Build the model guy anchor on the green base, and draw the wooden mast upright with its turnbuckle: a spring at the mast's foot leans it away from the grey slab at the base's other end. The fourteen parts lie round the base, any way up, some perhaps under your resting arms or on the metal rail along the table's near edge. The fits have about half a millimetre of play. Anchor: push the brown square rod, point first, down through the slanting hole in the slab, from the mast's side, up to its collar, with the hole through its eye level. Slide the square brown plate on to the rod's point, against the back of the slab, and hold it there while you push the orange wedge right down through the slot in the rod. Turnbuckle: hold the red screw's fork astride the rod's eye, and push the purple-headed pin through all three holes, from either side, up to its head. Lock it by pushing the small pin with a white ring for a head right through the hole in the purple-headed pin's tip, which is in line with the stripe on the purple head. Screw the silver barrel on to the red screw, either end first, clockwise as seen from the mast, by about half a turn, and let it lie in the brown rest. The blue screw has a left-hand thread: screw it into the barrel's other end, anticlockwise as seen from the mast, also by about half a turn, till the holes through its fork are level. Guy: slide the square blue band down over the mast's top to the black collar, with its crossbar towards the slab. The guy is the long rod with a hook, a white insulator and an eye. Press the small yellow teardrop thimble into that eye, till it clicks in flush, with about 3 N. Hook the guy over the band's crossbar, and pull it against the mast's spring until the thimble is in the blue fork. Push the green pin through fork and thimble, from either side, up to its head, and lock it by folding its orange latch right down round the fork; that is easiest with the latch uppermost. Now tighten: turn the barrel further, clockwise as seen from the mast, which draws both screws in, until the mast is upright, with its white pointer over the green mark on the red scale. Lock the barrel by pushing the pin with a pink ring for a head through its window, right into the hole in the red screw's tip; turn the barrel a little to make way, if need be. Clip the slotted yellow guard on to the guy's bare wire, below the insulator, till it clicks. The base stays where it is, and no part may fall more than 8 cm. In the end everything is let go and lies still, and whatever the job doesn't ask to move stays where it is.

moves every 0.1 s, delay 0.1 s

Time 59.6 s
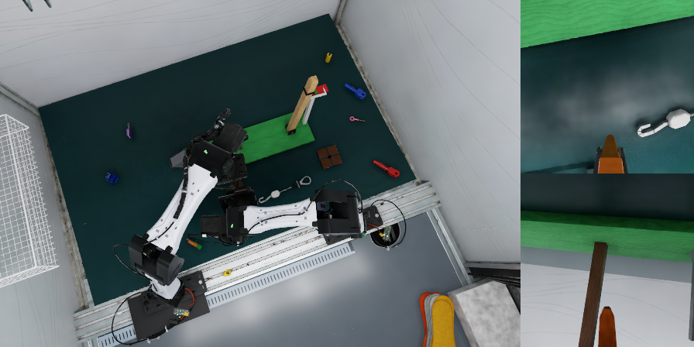C576 R480747306494557582402513483011 L477734310511599511597487519013

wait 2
R500499500500500501516
R500499500500500501516
R499499500500500501512
hold
L500497500
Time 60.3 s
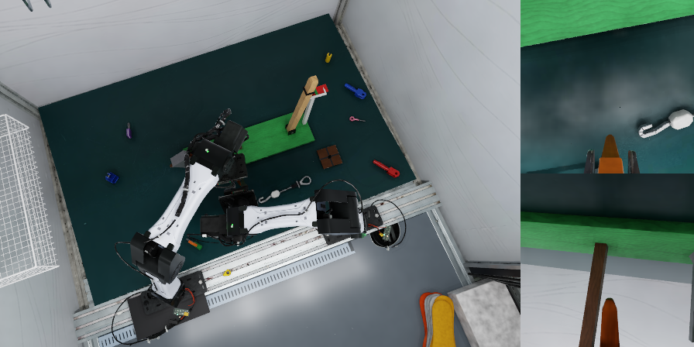C576 R480747306494557582402513483025 L477735310511599509597488519013

L500497500
R500491488 L500497500
R501482476 L500497500
R502474466 L500497500
R503477473 L500497500
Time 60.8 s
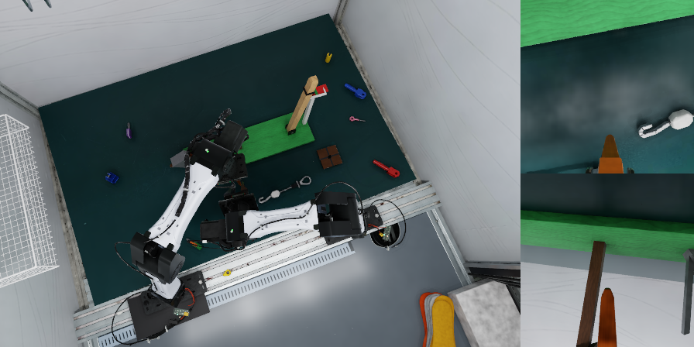C576 R480745302492557582403513481025 L477735310511599509597488519013

R521493489499507502540 L500497500
R537508502497512502540 L500497500
R547514506496514504540 L500497500
R549512508494516507527 L500497500
